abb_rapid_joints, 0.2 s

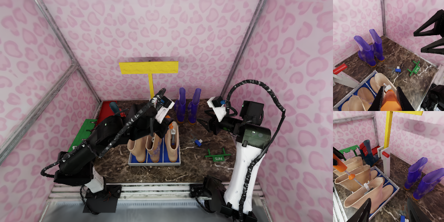R joints -20 65 100 -80 -58 -41, 231 -240 424, 63 68 -38, 73 -69 -1, 58. L joints -70 99 130 -62 -20 -11, 206 -88 440, 59 -65 -48, -74 -67 1, 19. Camera -112 -82 889, 63 1 -78, -1 -100 -2
T_ROB_R: MoveAbsJ [-20.1,65.0,99.7,-80.1,-58.2,-41.0], vmax, fine, tool0;
T_ROB_R: g_MoveTo 57.7;
T_ROB_L: MoveAbsJ [-69.6,98.7,130.3,-61.5,-19.6,-10.8], vmax, fine, tool0;
T_ROB_L: g_MoveTo 19.4;

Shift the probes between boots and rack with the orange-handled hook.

T_ROB_R: g_MoveTo 58.9;
T_ROB_L: MoveAbsJ [-72.6,92.4,128.2,-52.2,-26.0,-7.8], vmax, fine, tool0;
T_ROB_L: g_MoveTo 0.0;
